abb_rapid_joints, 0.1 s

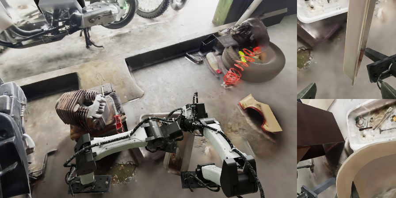R joints 7 69 42 -33 -30 28, 267 -176 2, 36 54 -76, -11 -78 -61, 6. L joints -73 105 96 -65 -4 -57, 130 -95 55, 14 -25 -96, -28 -94 20, 85. Camera -143 -3 865, 56 -3 -83, -4 -100 0
T_ROB_R: MoveAbsJ [6.8,69.1,41.6,-33.3,-29.6,28.3], vmax, fine, tool0;
T_ROB_R: g_MoveTo 6.4;
T_ROB_L: MoveAbsJ [-72.9,104.7,96.5,-65.3,-3.7,-57.1], vmax, fine, tool0;
T_ROB_L: g_MoveTo 85.4;

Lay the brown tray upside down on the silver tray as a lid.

T_ROB_R: MoveAbsJ [4.1,64.0,38.1,-28.2,-46.0,28.7], vmax, fine, tool0;
T_ROB_R: g_MoveTo 0.0;
T_ROB_L: MoveAbsJ [-73.2,105.9,96.6,-64.5,-2.7,-58.4], vmax, fine, tool0;
T_ROB_L: g_MoveTo 87.1;
